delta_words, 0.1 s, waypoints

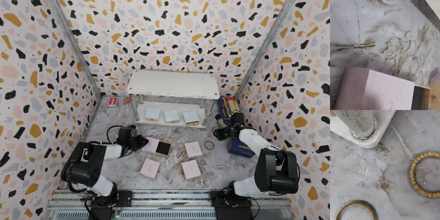R 344 779 466, -21 85 48, 92 1 39, 36. L -99 821 425, 66 59 46, 64 -76 5, 4. Camera 870, 1 77 64, 100 -2 0

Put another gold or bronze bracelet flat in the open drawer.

R right 20 away 12 tipnear 1 cw 5 tipright 1 open 1 L left 8 down 23 near 16 tipnear 6 ccw 2 tipleft 3 open 1
